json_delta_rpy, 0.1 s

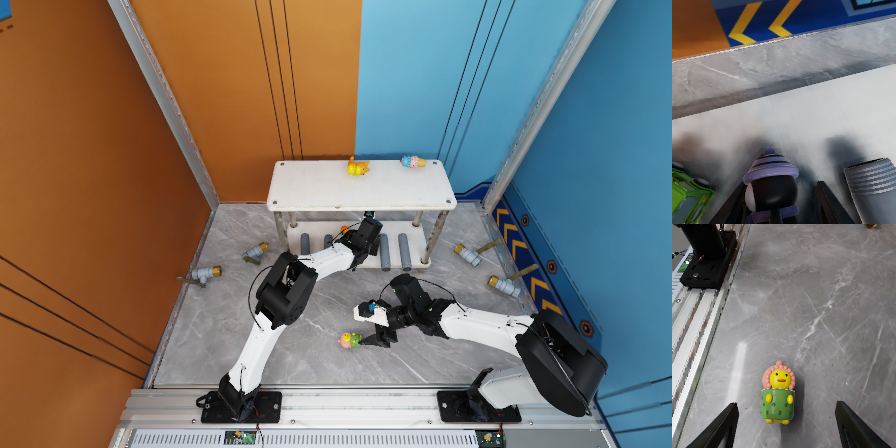R 176 -10 89, -3 82 -58, 100 4 1, 72. L 504 -47 77, 75 -21 -63, -28 -96 -2, 50. Camera -124 53 893, 65 1 -76, 0 -100 -1

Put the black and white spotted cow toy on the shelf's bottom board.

{"right": {"position": {"x": -0.2, "y": 0.2, "z": -0.4}, "rotation": {"roll": -0.1, "pitch": 0.1, "yaw": -0.1}, "grip": 0.76}, "left": {"position": {"x": 0.1, "y": -0.1, "z": -0.6}, "grip": 0.53}}
